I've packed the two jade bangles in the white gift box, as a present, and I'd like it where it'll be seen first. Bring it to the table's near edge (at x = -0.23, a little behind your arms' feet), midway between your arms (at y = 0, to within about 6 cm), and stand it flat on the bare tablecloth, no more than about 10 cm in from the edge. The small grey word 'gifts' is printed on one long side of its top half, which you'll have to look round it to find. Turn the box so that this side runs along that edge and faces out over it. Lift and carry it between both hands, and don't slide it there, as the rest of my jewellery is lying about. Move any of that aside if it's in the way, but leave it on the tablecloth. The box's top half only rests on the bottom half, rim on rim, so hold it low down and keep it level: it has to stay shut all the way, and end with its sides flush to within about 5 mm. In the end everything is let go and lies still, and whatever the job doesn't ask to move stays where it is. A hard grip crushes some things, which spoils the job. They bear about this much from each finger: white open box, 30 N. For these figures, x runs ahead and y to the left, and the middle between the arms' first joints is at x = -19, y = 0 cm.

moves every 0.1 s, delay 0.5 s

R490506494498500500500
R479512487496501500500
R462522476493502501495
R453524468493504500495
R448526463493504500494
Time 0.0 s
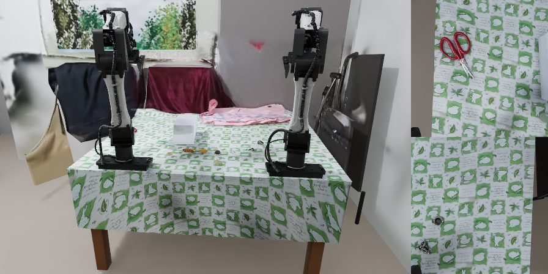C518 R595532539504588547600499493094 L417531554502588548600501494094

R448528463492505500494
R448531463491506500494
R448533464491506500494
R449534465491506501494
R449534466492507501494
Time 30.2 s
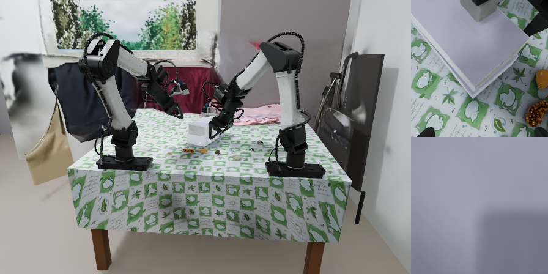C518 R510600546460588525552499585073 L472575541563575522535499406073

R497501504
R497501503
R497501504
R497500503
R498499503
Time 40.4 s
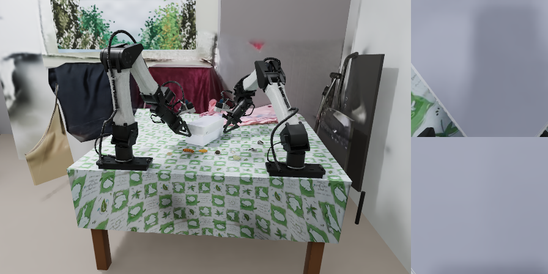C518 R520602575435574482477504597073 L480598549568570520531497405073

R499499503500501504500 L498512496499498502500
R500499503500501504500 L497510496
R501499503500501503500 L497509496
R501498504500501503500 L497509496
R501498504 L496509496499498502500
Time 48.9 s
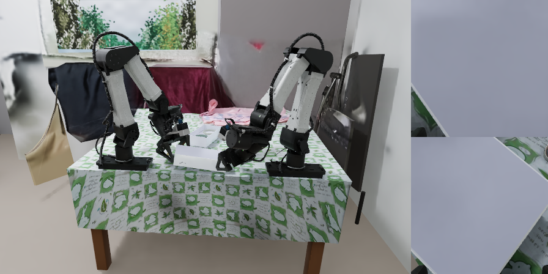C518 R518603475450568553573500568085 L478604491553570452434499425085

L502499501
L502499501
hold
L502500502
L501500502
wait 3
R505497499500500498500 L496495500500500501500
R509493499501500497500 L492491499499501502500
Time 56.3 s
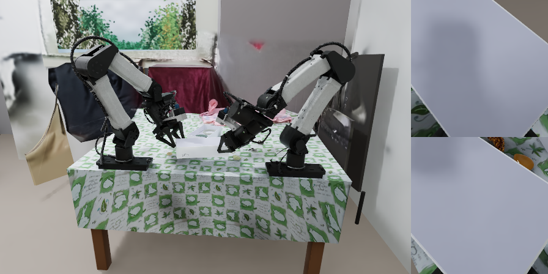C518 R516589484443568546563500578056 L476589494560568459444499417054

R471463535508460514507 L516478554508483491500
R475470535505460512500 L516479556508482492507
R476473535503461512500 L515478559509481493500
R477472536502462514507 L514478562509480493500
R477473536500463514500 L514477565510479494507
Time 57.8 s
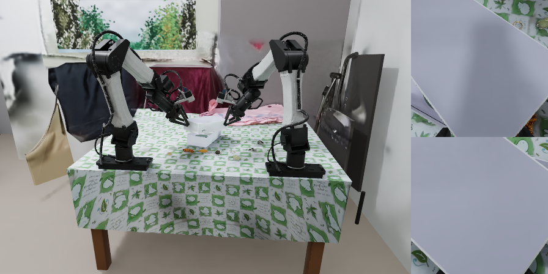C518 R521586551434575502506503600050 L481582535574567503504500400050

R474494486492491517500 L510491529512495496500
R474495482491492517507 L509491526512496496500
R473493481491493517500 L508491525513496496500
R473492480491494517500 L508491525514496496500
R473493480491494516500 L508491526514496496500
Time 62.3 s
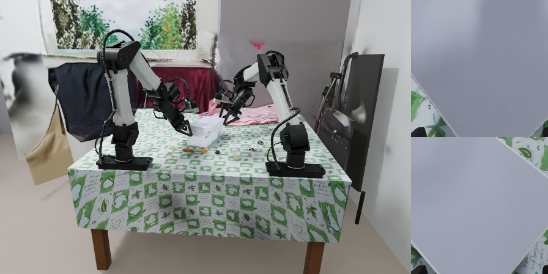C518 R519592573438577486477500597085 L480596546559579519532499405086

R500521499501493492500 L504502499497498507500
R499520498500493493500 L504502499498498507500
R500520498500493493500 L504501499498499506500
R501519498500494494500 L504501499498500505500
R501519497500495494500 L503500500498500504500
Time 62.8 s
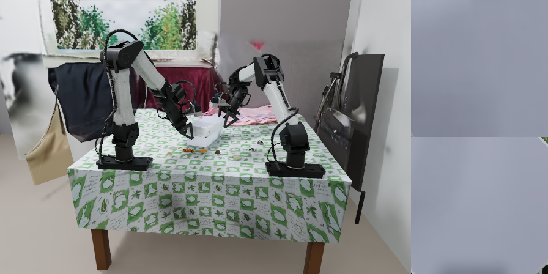C518 R519594574448584484471500596085 L481599545549585519536499407086

R502518496499496495500 L502499500499500504500
R502517496499496496500 L502498500499500504500
R502517496498496496500 L502498500500500503500
R502517496498496496500 L502498500500500503500
R501515496498497497500
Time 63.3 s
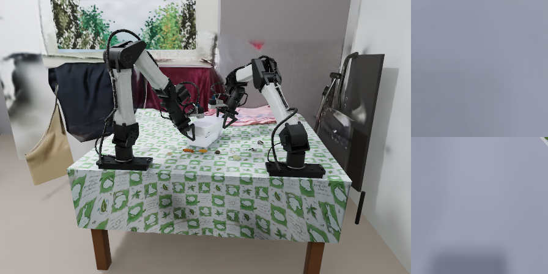C518 R518596575453587484466499594085 L482601545544588517538499407086

R501509497499498498500
R501502499
hold
hold
hold
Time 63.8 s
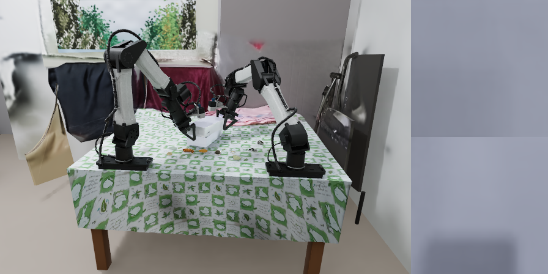C518 R518599575456588483464501593085 L483600545543589517538499408086

hold
R498500501499502500495 L503498503501500499500
R497500503498503499495 L505497506502500498500
R495500505498503499495 L507496507503500497495
R493501507498503499495 L508496508504500497495
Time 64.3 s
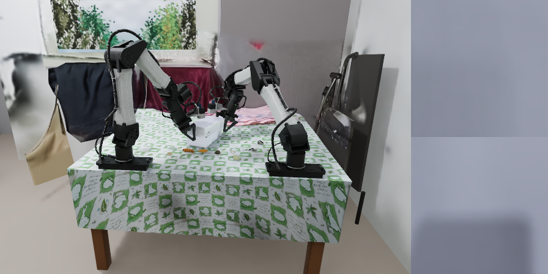C518 R518600574458589482463501593085 L483601545541590517538500408086

R493501506498503499495 L507498506503500497495
R494502505497503499495 L506499506503500497495
R494501506498503500495 L503501502502500498495
R493501507499502500495 L501503498502500498495
R491498510502503501495 L503500501502500498495
R489495514506503503495 L505499503503500498495
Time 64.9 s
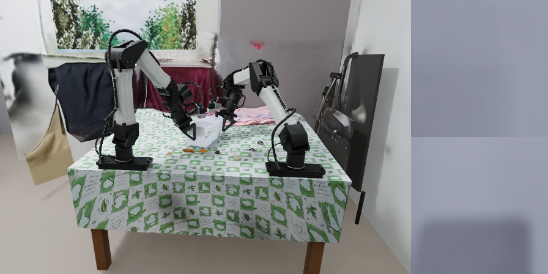C518 R517600576458589482463501593077 L483601545541590517538500408081

R487495505506503503495 L506498505503500498495
R485496499506503503495 L508496507503500497495
R484494488504502503500 L508496508503500497495
R485483484505502503500 L509496508503501497495
R489481490504501502500 L506496506503501497495
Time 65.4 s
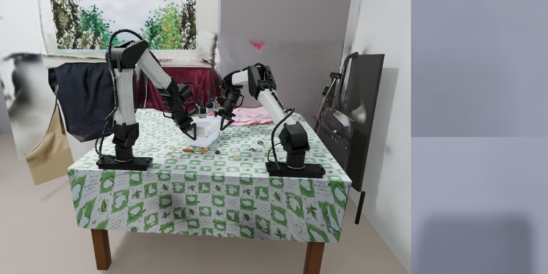C518 R515600578458589482463501593070 L484601545542589517538500408073

R494481498503501502500 L502496503503501497495
R497485498500501503506 L499497499501502496495
R501488498498500502506 L496498494499503496508
R501486500497500505521 L492499491498503497514
R502484503497501507518 L488501487497504498509
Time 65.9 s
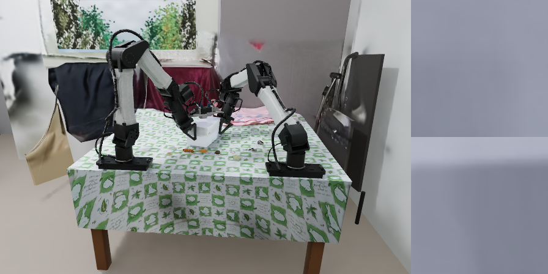C518 R514604574459589482463502593063 L484601545541590517538500408066

R501478501497501509509 L486496485497503497500
R504474500496501509500 L486490485497503496500
R507462502497501511500 L487478485499502494500
R508451504499502513500 L487470484500502492500
R513447506500503516495 L484463481501499489504
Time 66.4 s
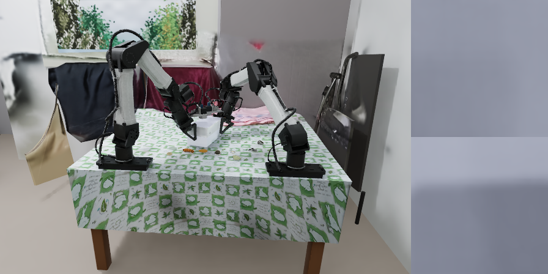C518 R514602573459590482463502593081 L484601545541590516538499407072

R517443507500505518495 L481461479501497487500
R522450509501507516495 L480461481504495487500
R525457510502507514495 L481462486506494488500
R521460507503507513495 L484471485505495490500
R516459505504506513500 L485481484502496491500
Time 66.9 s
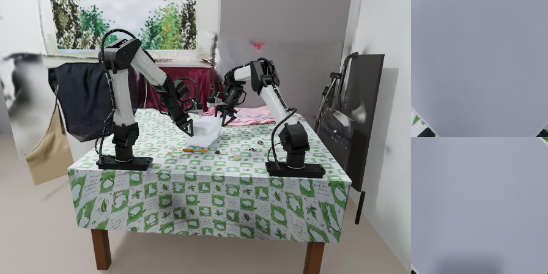C518 R517593575452585480464501593085 L481594542546587517538498408073

R507462502504504512500 L489495485499497494500
R501467499504502509500 L493503488497499496500
R497474497503501507500 L497505491497500497500
R497478496502501506500 L497505493498500497500
R498478496502501506500 L498504494498500497500
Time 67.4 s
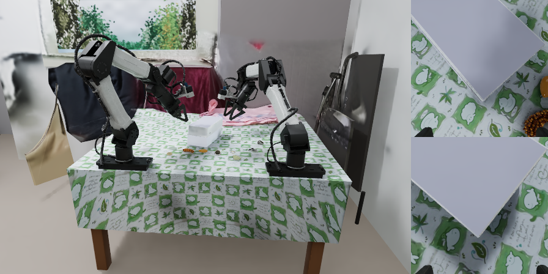C518 R526586579442579482472501596077 L475577540555578529544503410076

R498477497502501506500 L498504494498500497500
R498478499503501505500 L499501497
R499485500502501503500
R501494500
R502502500
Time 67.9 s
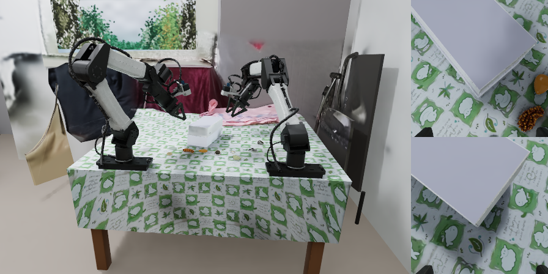C518 R529582580437576485475499597076 L473575537557576531546501411076

R502505500
R501505500
R500504500 L500499502
R500504500 L500499502
R500504500
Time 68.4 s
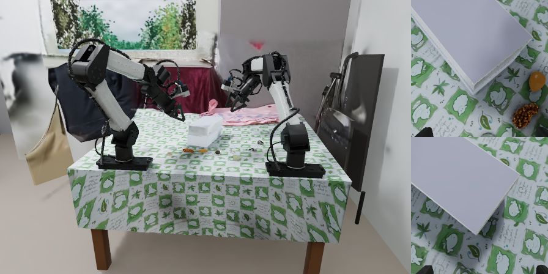C518 R527576579433573487475494597076 L473576536559575529546498411076

R500504500 L501499501
R500504500
R500504500
R500504500
R500504500
R500503500
R492515498500497492500
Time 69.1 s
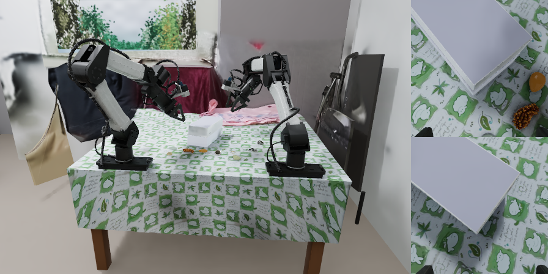C518 R528576579433573487475494597076 L473576536559575530546499411076

R484526496501494485500
R477539497502492480509
R470548498503492478509
R474548502504494481508
R480543507506497485500
R488536509506499490500
R492534506504500492500
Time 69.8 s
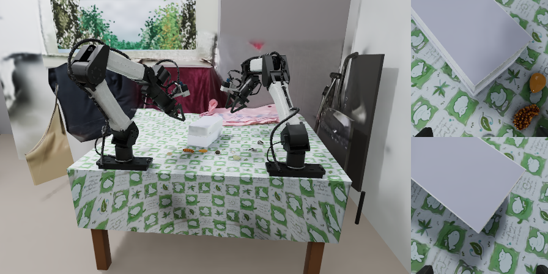C518 R526579578438577485472496596078 L473576536559575530546499411076

R496531505503501494500
R496528505502501495500
R495521505503500496500
R495515507503500497500
R497512507503500498500
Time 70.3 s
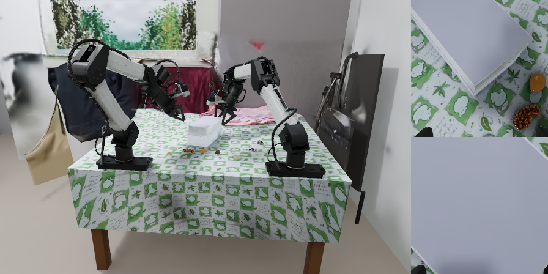C518 R516591574454587480462501593087 L473576536559575530546499411076

R498511506502500498500
R498511506
R498511506
R498509505
R497504505
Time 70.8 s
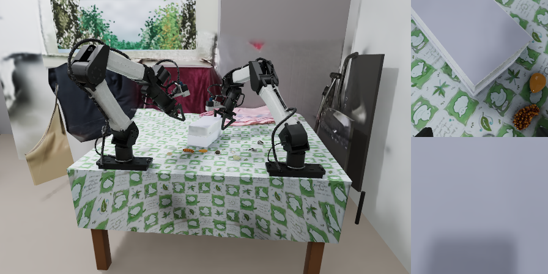C518 R516597573457588481463502593087 L473576536559575530546499411076

R497498504
R498496503
R499496503
R500496503
R500497502
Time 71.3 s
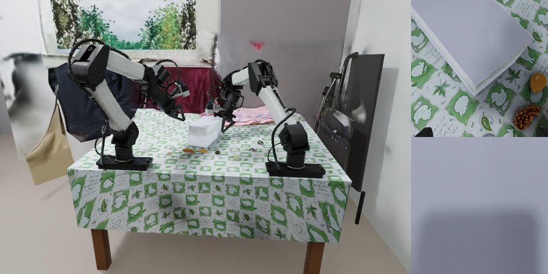C518 R516601574459589481463503593087 L473576536559575530546499411076

hold
hold
hold
R499496499
R497493500498500499500
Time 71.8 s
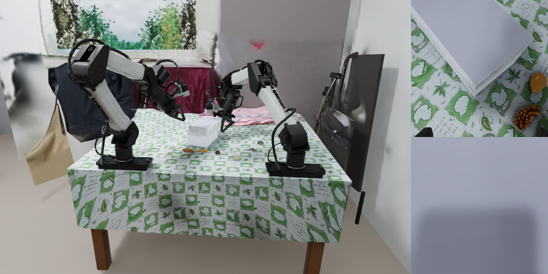C518 R515600575459589482463501593087 L473576536559575530546499411076

R494493501
R493497499497500499500
R494504493495500498500
R494506492495500498500
R492505494496500499500
R490505495497500500500
R492502500500499502500
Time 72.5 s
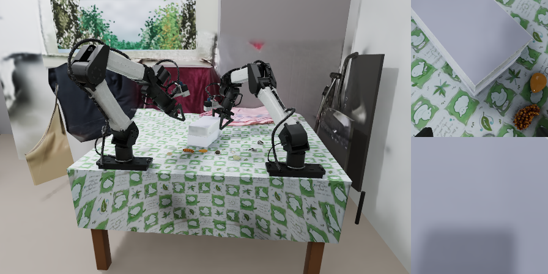C518 R513598578458589485463498593087 L473576536559575530546499411076

R495499505504498503500
R499499503504498503500
R503499501503498503500
R504507494500499502500
R504508489498499501500
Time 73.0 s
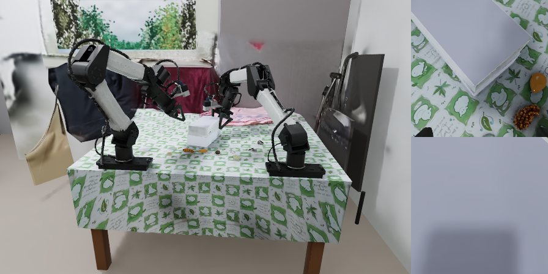C518 R513598579459590484464500593087 L473576536559575530547499411076

R503501490
R503490495
R504489496
R503489495
R503490495
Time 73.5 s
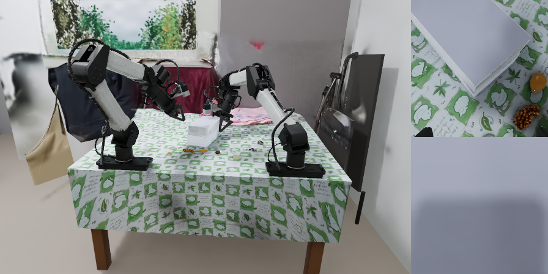C518 R513603577460590482464502593087 L473576536559575530547499411076

R503490495
R502489495
R502489494
R502490496
R501490498
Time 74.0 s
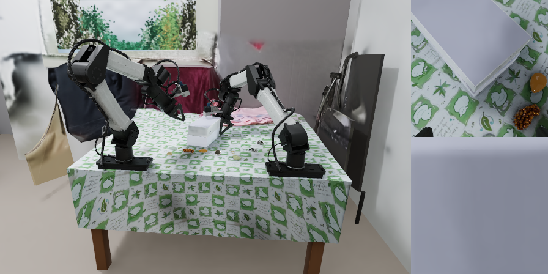C518 R514604577460590483464502593087 L473576536559575530547499411076

R500490501
R500493500
R500496500
hold
hold
hold
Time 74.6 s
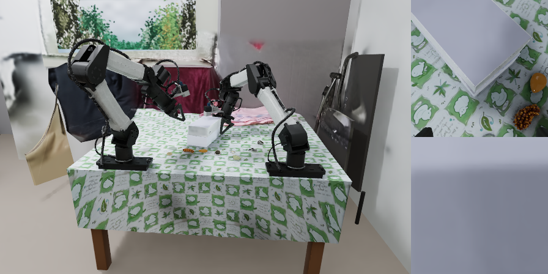C518 R514603575460590482463502593087 L473576536559575530547499411076

hold
hold
hold
R500501499498500503500 L509511510505500494500
R500501499497500506500 L518522520510500489500
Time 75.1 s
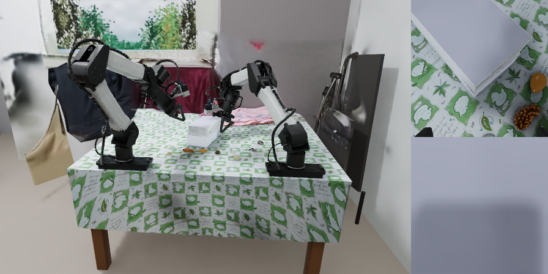C518 R514601576459589483462500593087 L473576536559575530547499411076

R499501499495499512500 L524531527512500485500
R498502499493498516500 L530527532514500483500
R498505498492498517496 L530521529512500486500
R497510496491498517500 L528517523510501489500
R495515496491498517494 L525512517507502492500
R494519495490497516495 L520513512505501494500
R495522496490498514494 L515512508503501496500
